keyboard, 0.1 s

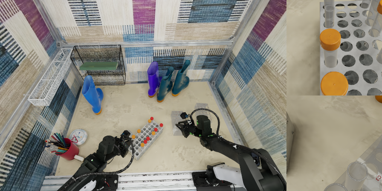R 212 802 407, -61 52 60, 71 1 71, 14. L -84 776 293, 63 49 60, 69 0 -73, 14. Camera 887, -1 78 63, 100 1 0

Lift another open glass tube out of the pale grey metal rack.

R> z17 L> r12 w1 x4
